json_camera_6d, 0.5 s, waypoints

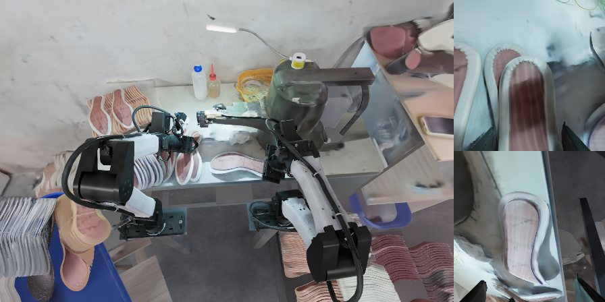R 140 54 816, -22 22 95, -18 95 -26, 75. L -148 -27 926, 45 0 89, 88 13 -45, 55. Camera 838, 0 -49 -87
{"right": {"position": [0.140, 0.054, 0.816], "rotation": [0.959, 0.231, 0.166, -0.183, 0.947, -0.264], "gripper": 0.075}, "left": {"position": [-0.148, -0.027, 0.926], "rotation": [0.114, -0.992, -0.054, 0.884, 0.127, -0.450], "gripper": 0.055}}

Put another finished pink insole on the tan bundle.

{"right": {"position": [0.140, 0.054, 0.816], "rotation": [0.959, 0.232, 0.165, -0.184, 0.947, -0.264], "gripper": 0.076}, "left": {"position": [-0.147, -0.064, 0.881], "rotation": [0.102, -0.987, -0.121, 0.871, 0.148, -0.469], "gripper": 0.040}}
